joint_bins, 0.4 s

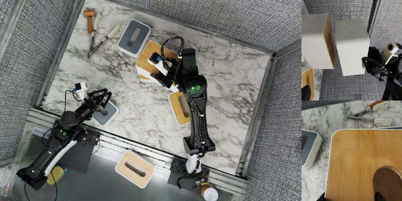R joints 29 125 148 -80 -37 -37, 383 17 314, 10 73 -67, 98 -20 -7, 50. L joints -18 20 17 3 12 -90, 233 189 261, 86 -51 0, 0 0 100, 93. Camera 167 -29 1199, 10 3 -99, 31 -95 0

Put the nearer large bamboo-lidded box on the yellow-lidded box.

128 127 126 130 128 129 86 128 128 128 128 128 128 254
